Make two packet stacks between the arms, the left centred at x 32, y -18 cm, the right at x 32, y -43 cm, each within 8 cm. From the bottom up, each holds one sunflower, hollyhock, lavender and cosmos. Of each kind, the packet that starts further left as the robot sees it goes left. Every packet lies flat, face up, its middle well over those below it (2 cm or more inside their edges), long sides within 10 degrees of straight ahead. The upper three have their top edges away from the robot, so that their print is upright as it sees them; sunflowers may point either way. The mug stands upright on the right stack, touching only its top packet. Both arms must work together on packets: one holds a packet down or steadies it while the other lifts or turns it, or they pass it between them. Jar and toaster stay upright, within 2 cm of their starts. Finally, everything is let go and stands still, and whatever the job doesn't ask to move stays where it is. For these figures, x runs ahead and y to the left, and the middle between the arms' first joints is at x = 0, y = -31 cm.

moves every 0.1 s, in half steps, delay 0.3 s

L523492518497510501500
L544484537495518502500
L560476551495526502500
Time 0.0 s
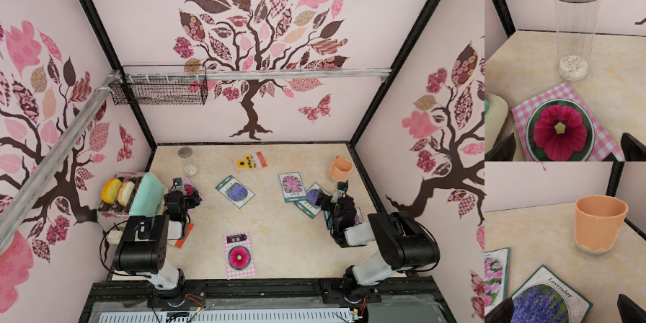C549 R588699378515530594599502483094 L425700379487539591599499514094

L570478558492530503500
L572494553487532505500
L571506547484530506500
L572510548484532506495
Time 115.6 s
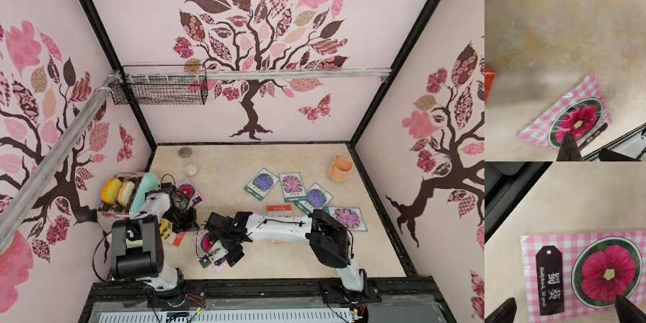C549 R471710313468595497433480571090 L446709337550586501583451526000

R499536493 L500510527512486493500
R501532494 L501508525512492494500
R500520496 L500508522512494494500
R499506497 L500512518509496495500
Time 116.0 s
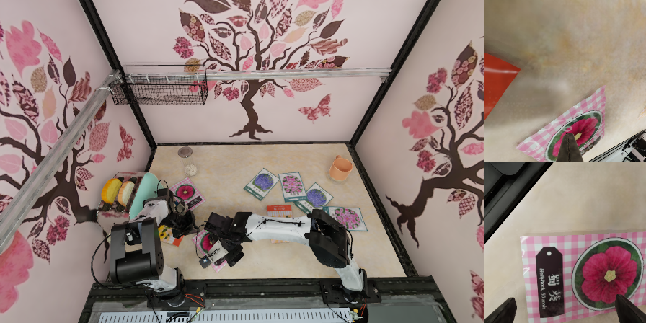C549 R471712312468595496432480571090 L446712337553584508575449541000

L500514513509496495500
L499508515509496495500
L499504515509498495500
L501502516509498495500
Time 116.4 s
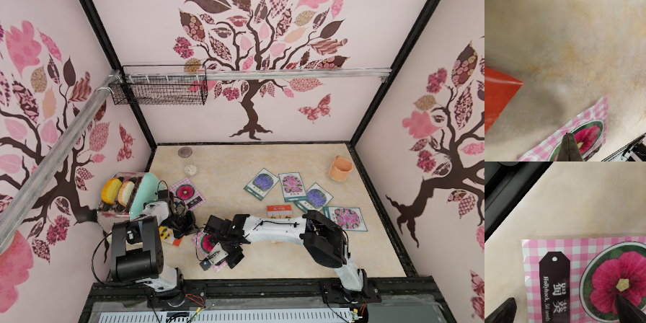C549 R471715312470595495431482570090 L446715338553584511575448541000

L500500513507498495500
L500498513507496495500
L501498512507496495500
L501496512506498496500
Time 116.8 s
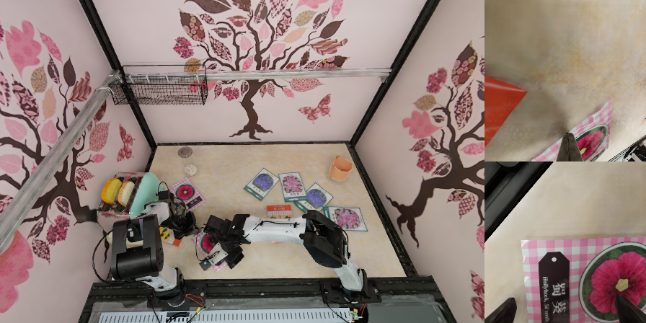C549 R471715312470595495431482570090 L446716339553584511575448541000

L501496512506498496500
L501496512506498496500
L501496512506498496500
L501496512506498496500
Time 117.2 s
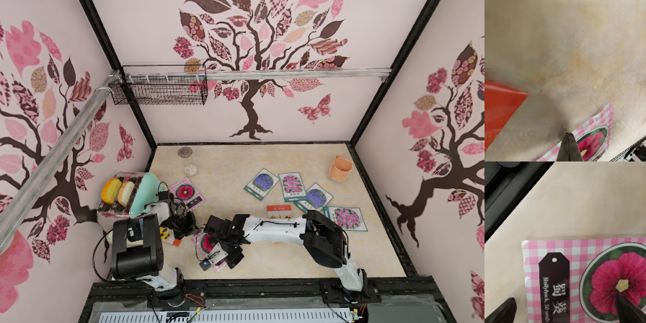C549 R471715312470595495431482570090 L445717339553584511574447541000

L501494512506498496500
L501494512506498496500
L502496510506498496500
L502496510506498496500
L500496509506498496500
L501496507504498495500
L501496507
L502496505
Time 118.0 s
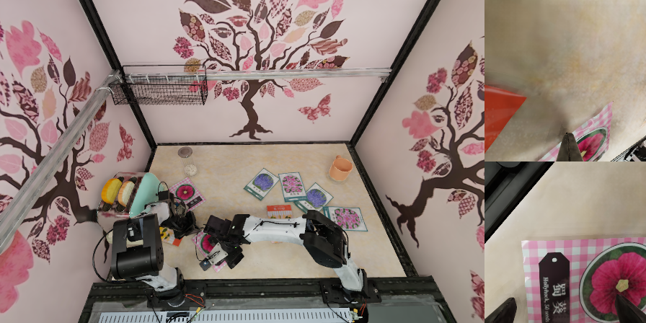C549 R471715312470595495431482570090 L446717340553584512574447541000

L502496505
L501496507
L501496507
L501496507
L499496506
L500496504
L500496504
L502498505
L502498505
R497506496495502496500 L497504510
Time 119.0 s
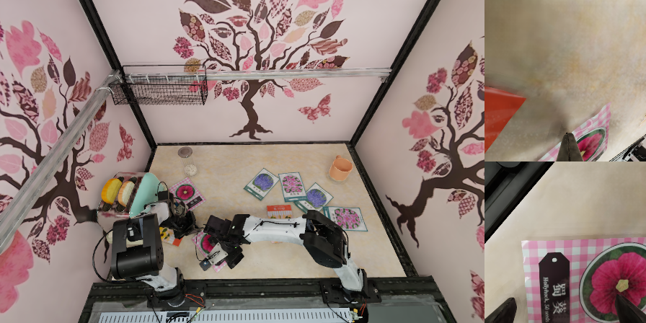C549 R471715312470595495431482570090 L446717340554583513574446541000

R496514494491502491500 L493510514
R496520494493502492500 L494514513
R500522496495502493500 L494512513
R497514505496502494500 L495514511505500503500
R489512514496502494500 L493518510505502503500
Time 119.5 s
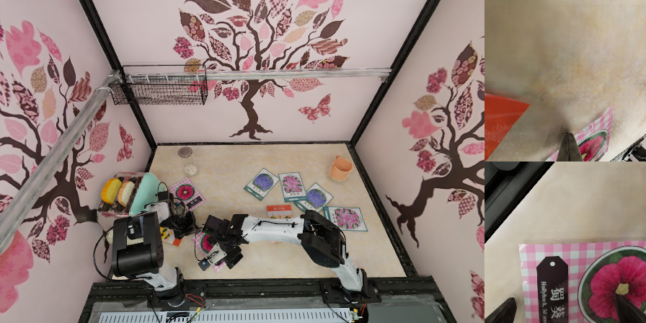C549 R470716312471595494431483570090 L445718340555583512573446542000

R482510524495502496500 L492518507505502504500
R483510532 L491520505504502506500
R484508532 L492518503503502508500
R481506540 L492518498500502509500
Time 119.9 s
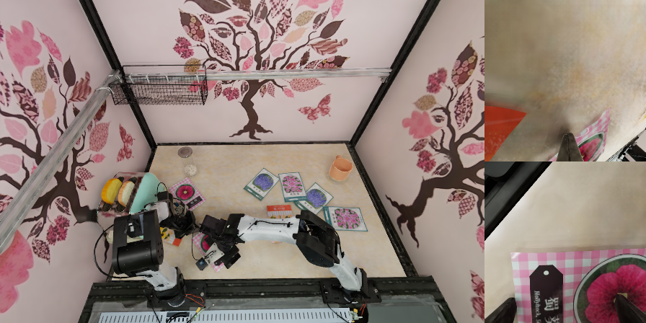C549 R468717312472596492430485570090 L446718341557581514570443542000

R485502540 L492518494498502508500
R488498539506504501500 L492518489497502507500
R490492540510504503500 L491518487494502508500
R490484540509504504500 L493516488494502508500
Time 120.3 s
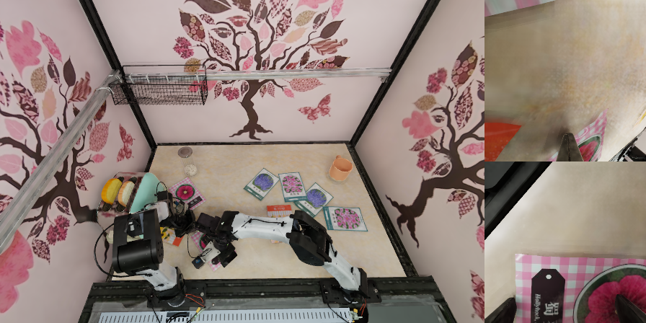C549 R465717312475596488429490570090 L446718343558580517570441540000

R489472541509504504500 L493516488494502508500
R488462543509506504500 L493514488494502508500
R486450542511506505500 L491514487494502508500
R486442542510506507500 L492512485494502508500
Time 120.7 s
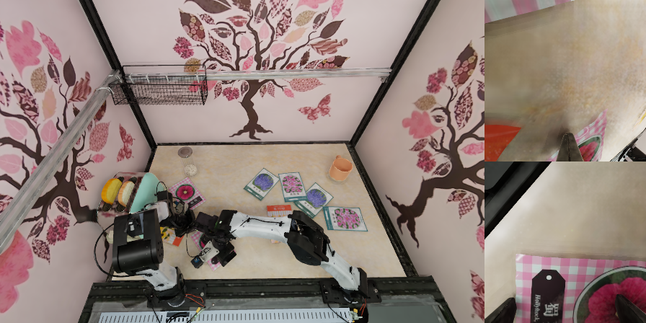C549 R465717312476596487429492570090 L446718343558580517570441540000

R492448540510506507500 L493510483492500507500
R502458532507506503500 L493508481492502507500
R528478507513504504500 L493508481492502507500
R537482491520504510500 L493508481492502507500
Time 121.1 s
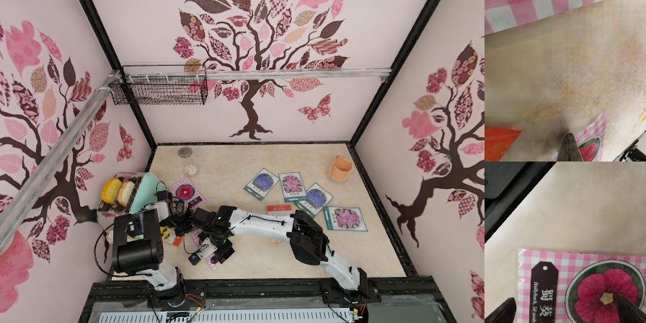C549 R462710314474596489429489570090 L445718344557580518570441539000

R539476488524504516500 L493506481492502507500
R511456492524504525500 L493506481492502507500
R488452501528504534500 L495504482493502505500
R488462506530506534500 L495504482493502505500
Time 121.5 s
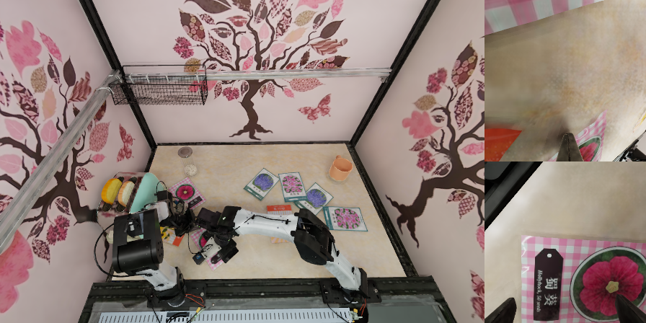C549 R468713314476597492429488570090 L445718344557580518570441539000

R494472508529508532500 L494504484493502505500
R489470513524508529500 L494504484493502505500
R483466516529508536500 L494502484493502505500
R483464516537508542500 L496502485495502506500
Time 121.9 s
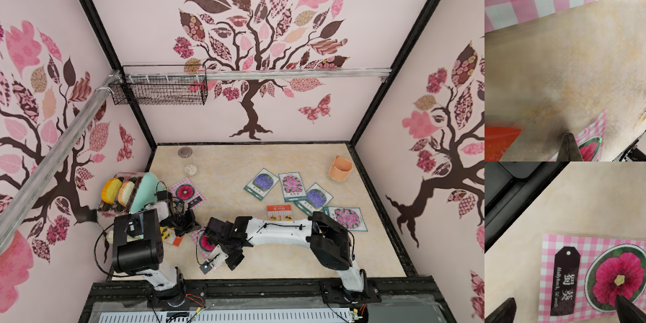C549 R471712310467594501430475566090 L445718344557580517570441540000

R487464514542506547500 L495502487495502506500
R477458516545506550500 L495502487495502506500
R474460521534506541500 L494502488496500505500
R475466524524506529500 L494502488496500505500
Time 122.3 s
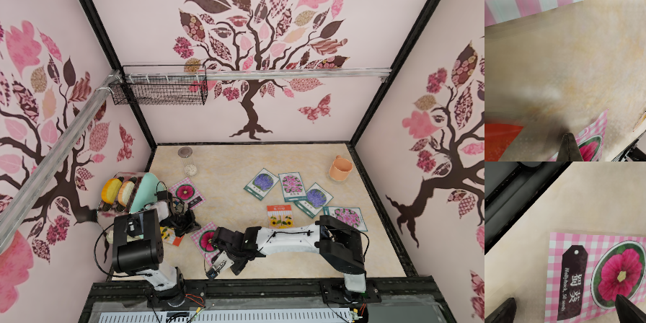C549 R473714309456589512433459562090 L445718343557580517571442540000

R480470524516508519500 L494502488496502505500
R488474521511506514500 L496502489496502505500
R492478516508506511500 L497502488496502505500
R496482513507506508500 L496502489497502505500
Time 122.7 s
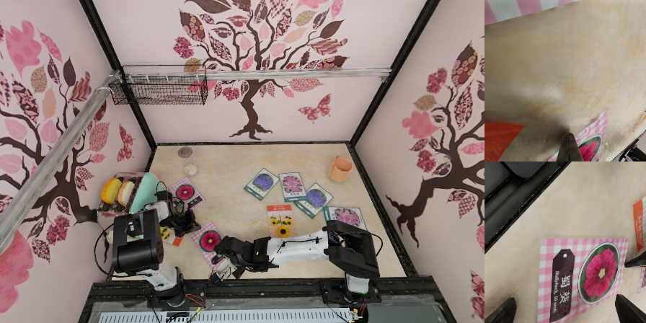C549 R471712309443579522440442556090 L445718343557580516571442540000

R498482514505506507500 L496502489497502505500
R498484513505506507500 L496502489497502505500
R498484513505504507500 L494502488497502505500
R498484513506504505500 L494502488496500505500
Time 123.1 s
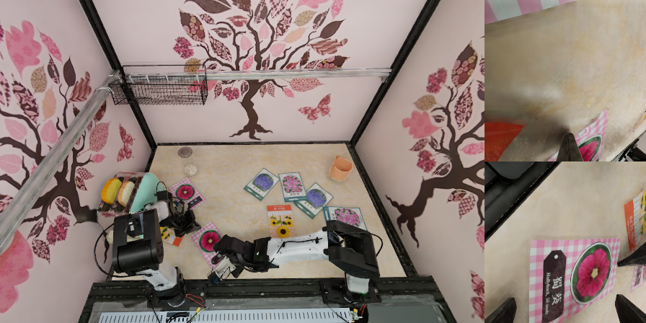C549 R470711310442578524442440555090 L445718343557581516571442540000

R498484513506504505500 L496502489
R498484513506506505500 L497502492
R498484513505506504500 L497502492
R498484513505506504500 L497502492
R498484513504504506500 L497502492
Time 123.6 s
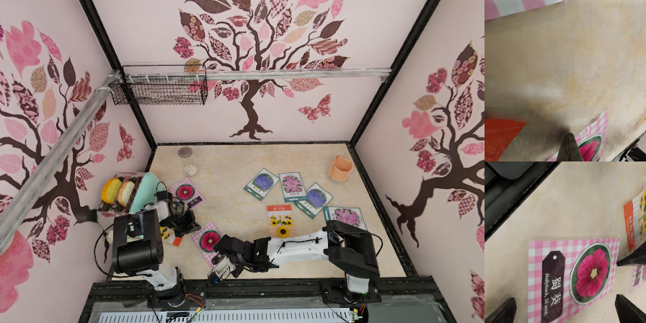C549 R470711310441577524442439555090 L445718343557581516571442541000

R498484513505506504500 L497502492
R498484513506506505500 L496502494
R498484513506506505500 L498502495
R498484513506506505500 L497502496
R498484513504504506500
R499484511504504506500
R498484513505506504500
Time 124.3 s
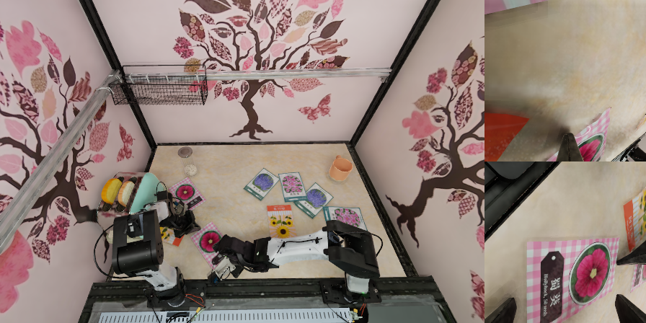C549 R470711310441577524442439555090 L445718342556582515572443541000

R498484513506506505500
R498484513506506505500
R498484513505506504500
R499484511504504506500
R497484510505506507500 L501492498
R498484508507508508500 L502480496
R498484508509508509500 L505478494
R499484506511510510500 L511476496
R498482508510510511500 L513482504508500497500
R497480510509512513500 L517490506509500495500
R497478510509512513500 L514498511507498495500
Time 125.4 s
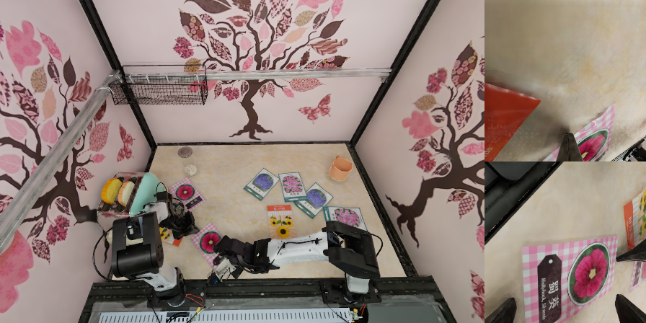C549 R470712309441577525442438554090 L444717339553584512573447543000

R500480509507512512500 L511502519510498494500
R501480507506512510500 L508500526510496494500
R502482510505510509500 L506504525510498494500
R504482511503510508500 L506508525510498494500
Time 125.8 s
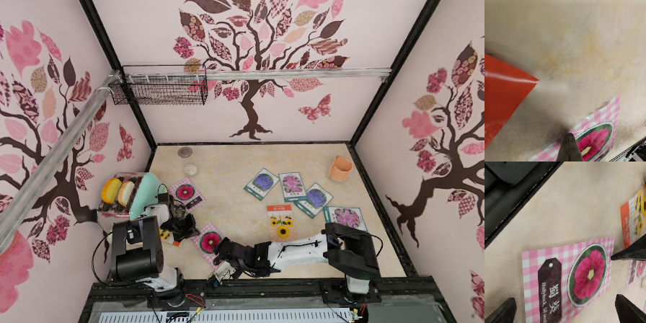C549 R470711309439574528445435552090 L445717336552585510575449542000

R504482511503508508500 L506508525510498494500
R502482510503508508500 L506506525510496494500
R504482511503508508500 L505506522509496495500
R504482511502508505500 L505506522509496495500
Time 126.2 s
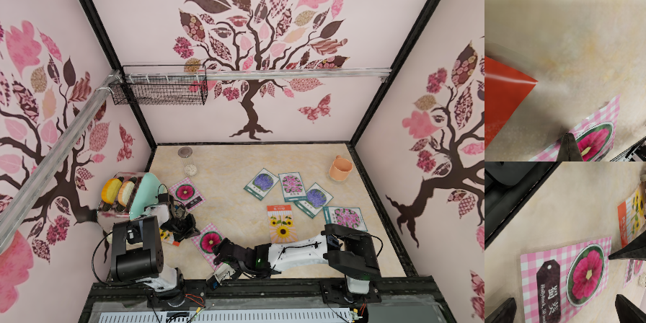C549 R469711309439573530446434552090 L445718337553584511574448542000

R504482511502508505500 L503506521509498495500
R505482509502508505500 L503506521508498497500
R505482509502508505500 L503506521508498497500
R504484511502508505500 L503506521508498497500
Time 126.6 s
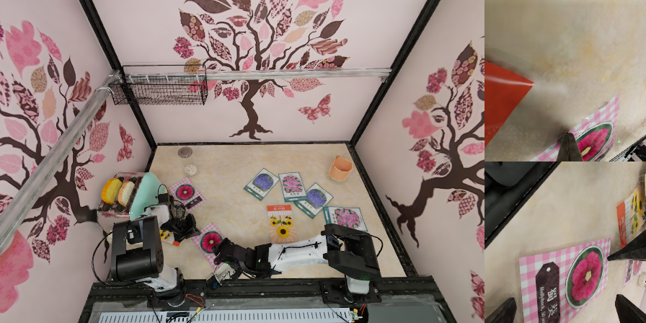C549 R469711309439573530447433552090 L446718337554584511574447542000

R504484511502508505500 L503506521506498496500
R505482509502508505500 L503506521506498496500
R505482509502508505500 L503506521506498496500
R504482511502508505500 L503506521506498496500
R504482511502508505500 L503506521506498496500
R507486512496506500500 L503506521506498496500
R509492513490502493500 L501508521506498496500
R513494515484500488500 L501510521506498496500
R513498515479498483500 L501510521506498496500
R509504518473500478500 L501512521507498499500
R507514512467502471500 L502514519507498499500
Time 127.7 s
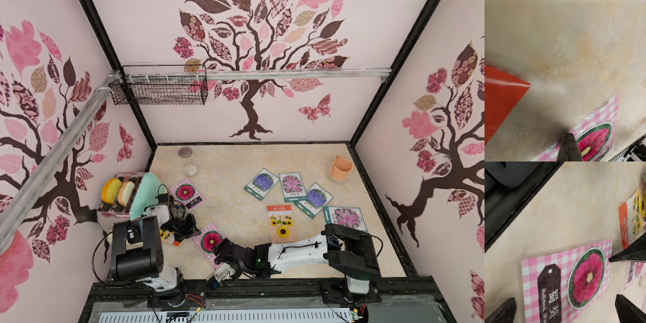C549 R470711308440575528445436553090 L446718337554583512573446542000

R507528508463502462500 L499514520507498499500
R514536502460502459500 L500516518505498498500
R521540501463504462500 L500516518
R527540500467504467500 L501516516
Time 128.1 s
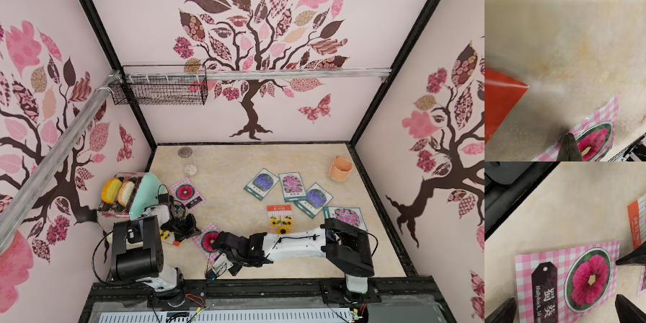C549 R468711310447583517439448559090 L446718337555583512573446542000

R522530506477504474500 L499516515
R514522513486504482500 L499516515
R506514520493506488500 L499516515
R499510526495506491500 L498516514
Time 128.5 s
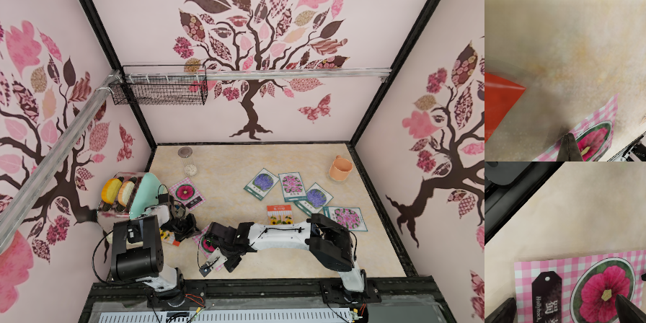C549 R467715311460591503432468566090 L447718337555582512573445541000

R495506529499506493500 L498516514
R493502532500504496500 L498516514
R492500534 L498516514
R492496534504504502500 L498516514
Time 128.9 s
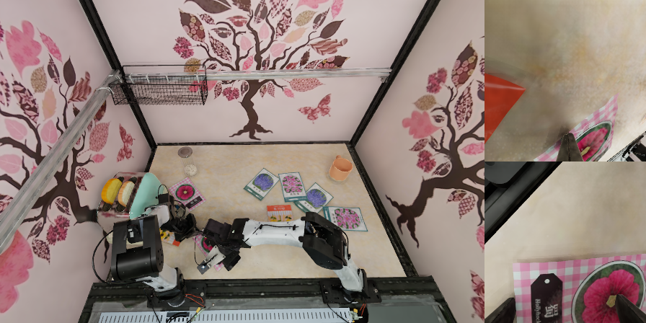C549 R467716311465594498430475567090 L447718338556582512572445541000

R492490534505506503500 L498516514
R492484534507506503500 L498516514
R492470534511506505494 L498516514
R490456535514506509494 L498516514
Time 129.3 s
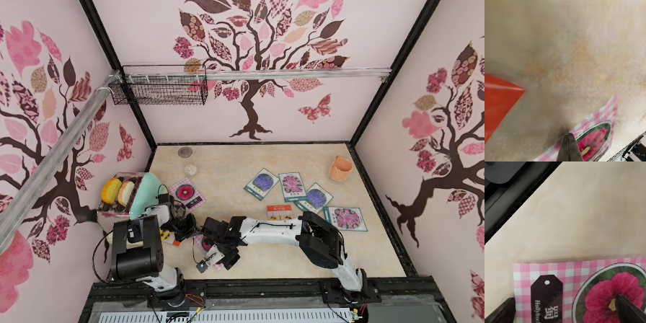C549 R467716311467594496429479568090 L447718338556582513572445541000

R491438533525506521492 L498516514
R489420532535506533495 L498516514
R487406532545506544491 L498514514
R480398533551506551493 L497514512
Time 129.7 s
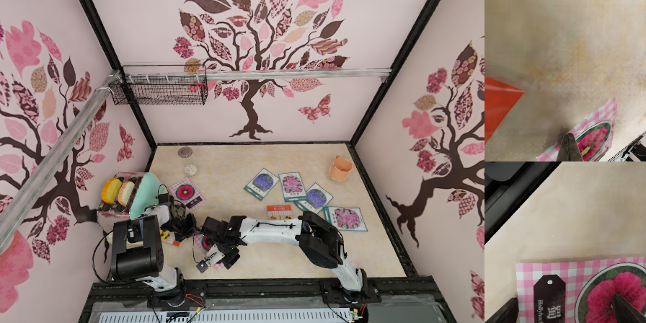C549 R468716311468595496429480568084 L447718338556582513572444541000

R474416527539504543500 L497514512
R476428522536504540492 L497514512
R480434524535506537494 L497512512
R490440520533506533495 L497512512
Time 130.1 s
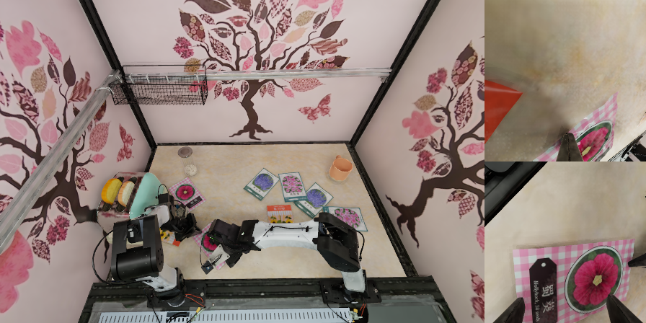C549 R469709313455589511434459563075 L447718338556582513572444541000

R484432519535506537488 L497512512
R480428524537506542494 L497510512
R482432524535506539494 L497510512
R479438525536506541488 L497508512
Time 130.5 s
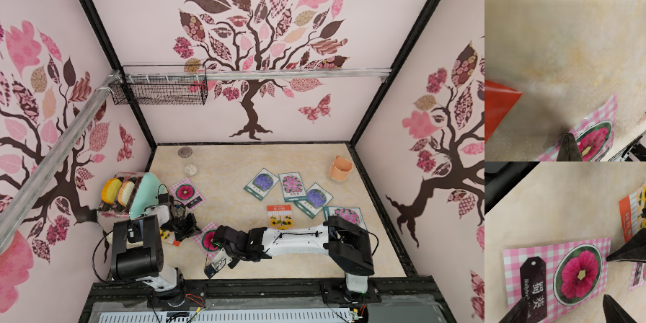C549 R468706313445581521439444556065 L447718338556582513572444541000

R475438530538506545494 L497508512
R477444529536506544488 L497506512
R475444530536506544491 L497506512
R474440527528506538493 L497506512
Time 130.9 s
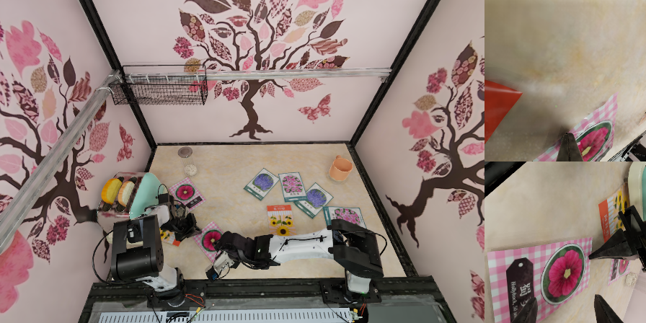C549 R467705314436570531446430547051 L447718338556582513572444541000

R478446523519506529500 L497506512
R485456517512508521500 L497506512
R493470514506508514500 L497506512
R498478513506506510500 L497506512
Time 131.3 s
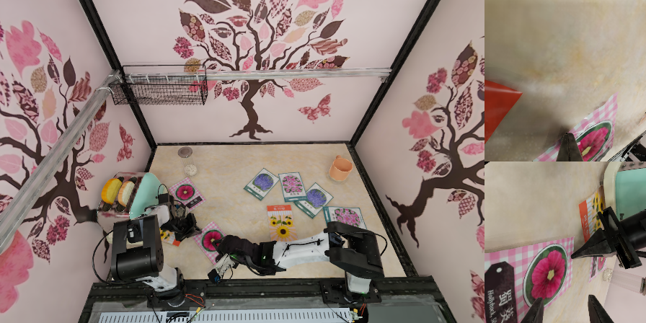C549 R465703316427556538456418536041 L447718338556582513572444541000

R501482512505506509500 L497506512
R501484512505506509500 L497506512
R501484512505506509500 L497506512
R501484512505506507500 L497506512
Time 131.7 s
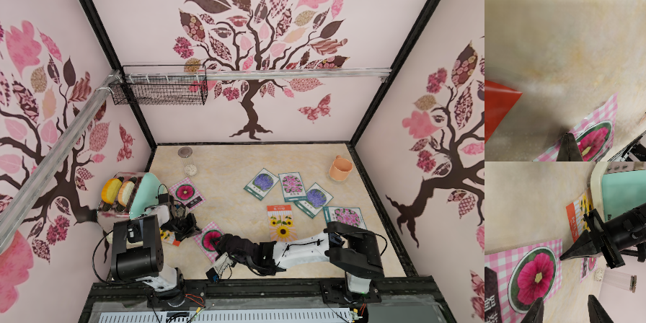C549 R464700317424552539460415535041 L447718338556582513572444541000

R501484512504506506500 L497506512
R501484512504508506500 L497506512
R501484512504508506500 L497506512
R501484512504508506500 L497506512
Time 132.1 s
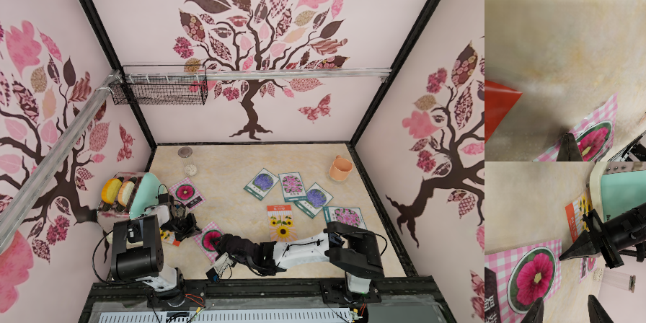C549 R464700317424552540460415534041 L447718338556582513572444541000

R501484512504506506500 L497506512
R501484512504506506500 L497506512
R500484509503506508500 L497506512
R500486509503506508500 L497506512
R500486509503506508500 L497506512
R500488509502504505500 L497506512
R501488507502504505500 L497506512
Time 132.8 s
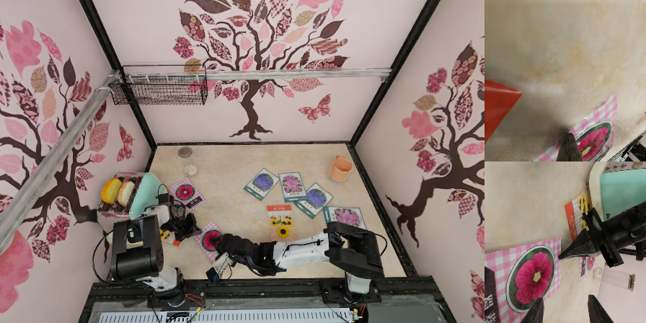C549 R464700317424551541460415534041 L447718338556582513572444541000

R501488507502504505500 L497506512
R501490507502504505500 L497506512
R501488507502504505500 L497506512
R501490507502504505500 L497506512
R501490507502504505500 L497506512
R501490507502504505500 L497506512
R501490507502504505500 L497506512
R501490507502504505500 L497506512
R501490507500504504500 L497506512
R502492505 L497506512
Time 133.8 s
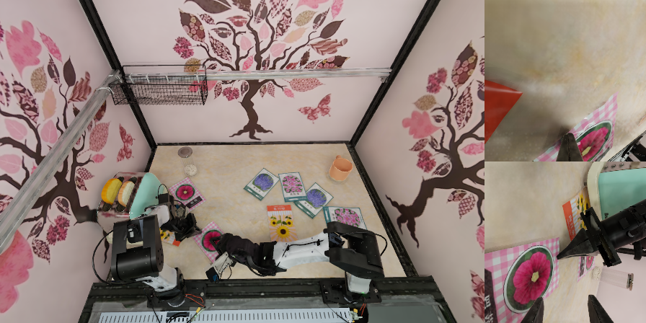C549 R464700317424550541461414534041 L447718338556582513572444541000

R500492504 L497506512
R500492504 L497506512
R500492504 L497506512
R501492503 L497506512
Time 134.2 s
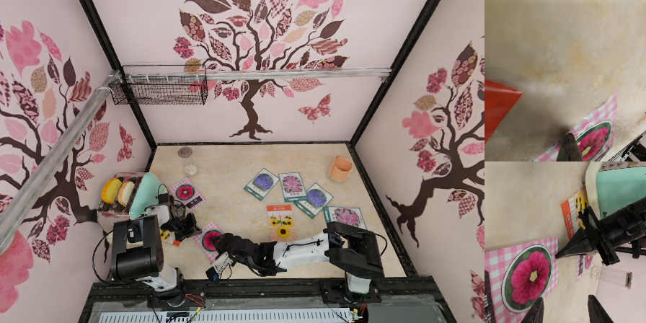C549 R464699318424550542462414534041 L447718338556582513572444541000

R501492503 L497506512
R501492503 L497506512
R501492503 L497506512
R501492503 L497506512
R501494503 L497506512
R501492503 L497506512
R519496493489500490511 L497506512
R537500482478498481511 L497506512
R544512472468498469519 L497506512
R541524464462498464513 L497506512
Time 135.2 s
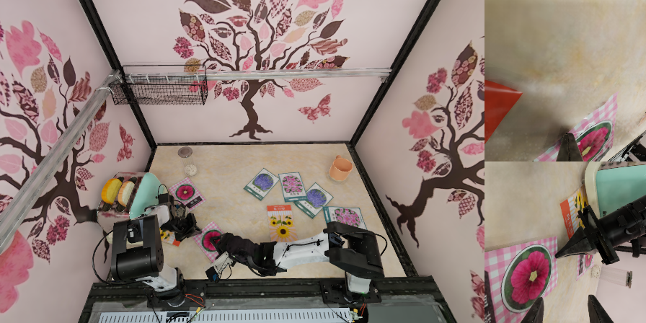C549 R464699318424550542463414535043 L447718338556582513572444541000

R532542466457498460519 L497506512
R531554468456498457513 L497506512
R526564479455498454517 L497506512
R521574488455498454511 L497506512
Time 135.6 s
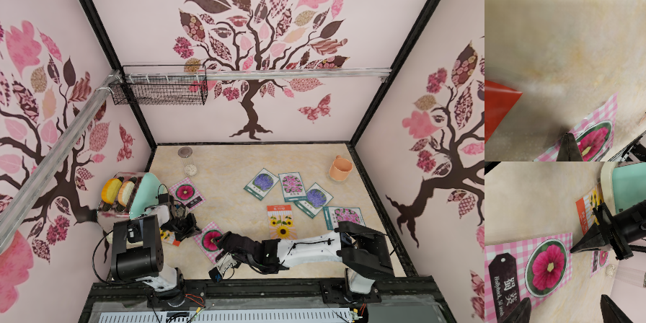C549 R469700314431563536454423545066 L447718338556582513572444541000

R521570493464498460506 L497506512
R523562489468498465500 L497506512
R520550485473496469500 L497506512
R512542488475496474500 L497506512
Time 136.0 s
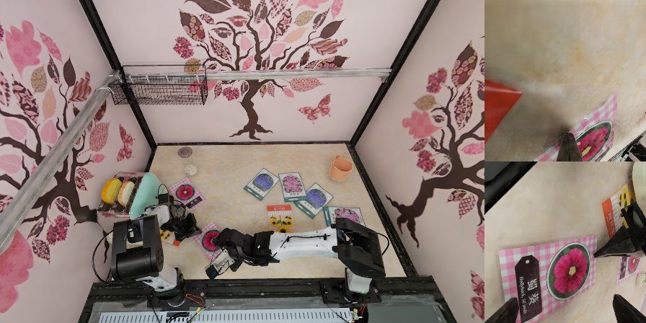C549 R469704313442578523443440557086 L447718338556582513572444541000

R513536491481496480500 L497506512
R515534492485498484500 L497506512
R513532491488498488500 L497506512
R508530493489498490500 L497506512
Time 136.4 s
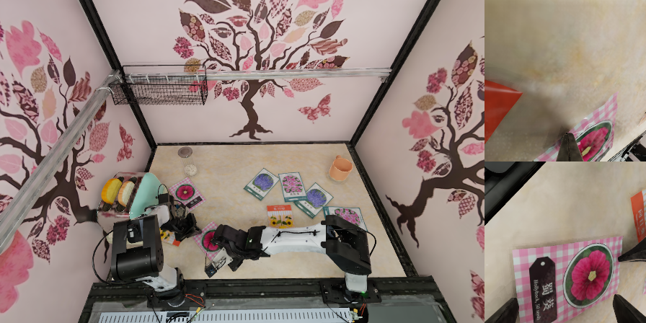C549 R470710313450585515438453562086 L447718338556582513572444541000

R507530495491498491500 L497506512
R506530496491498491500 L497506512
R504526497493498492500 L497506512
R504524497493498492500 L497506512
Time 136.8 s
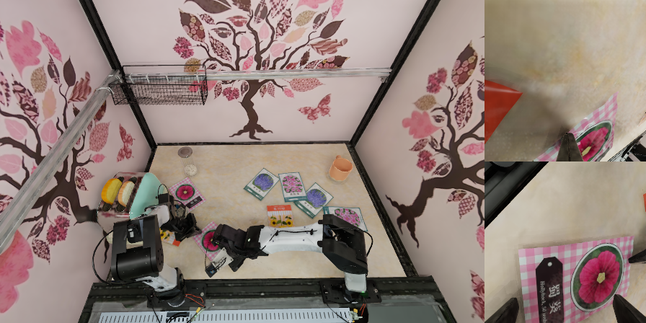C549 R471712312453587513436456563086 L447718338556582513572444541000

R504520497494498495500 L497506512
R503514499494498495500 L497506512
R501514498494498495500 L497506512
R504514497494498495500 L497506512
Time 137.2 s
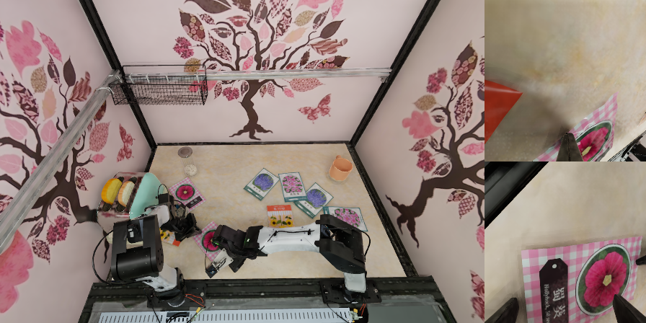C549 R471714312454588513436457564086 L447718338556582513572444541000

R504514497494498495500 L497506512
R504514497494498495500 L497506512
R504514497494498495500 L497506512
R504514497494498495500 L497506512
R503512499494498495500 L497506512
R504510497495498496500 L497506512
R506510496498498495500 L497506512
R506510496 L497506512
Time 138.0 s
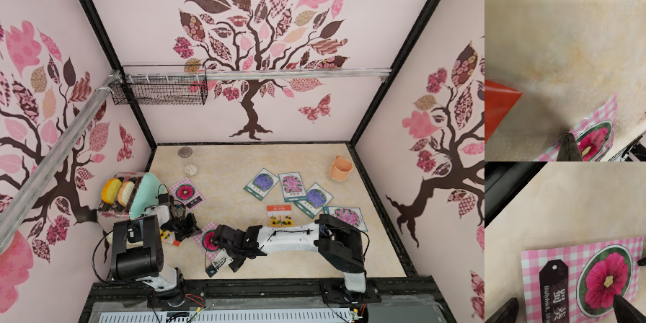C549 R471714312454588511436458564086 L447718338556582513572444541000

R506510496 L497506512
R503514504491498487500 L497508512
R497518510484498481500 L497510512
R498518513483500481500 L497510512
R505516509488498483500 L497512512
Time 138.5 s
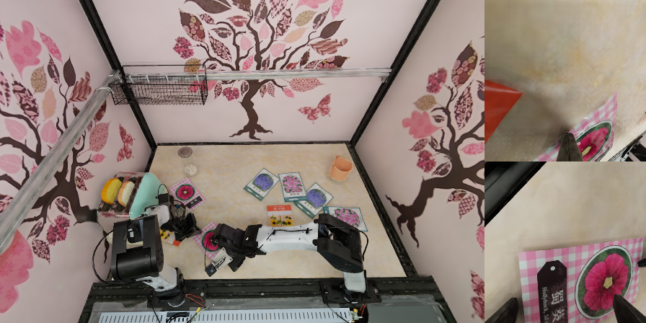C549 R471714312454588510436459565086 L447718338556582513572444541000

R501514512494500488500 L497512512
R499512515497500492500 L497512512
R495510520 L497512512
R491508522 L497510510
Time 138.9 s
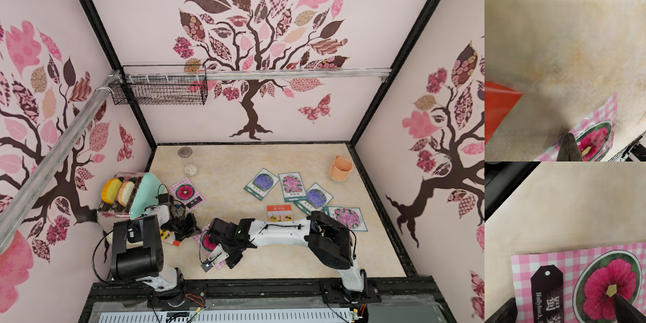C549 R469715313461592503433470568086 L447718338556582514572444541000

R489506523 L497510510
R491506524506500501500 L497510512
R491504524508500502500 L497510512
R491504522508500502500 L497510510
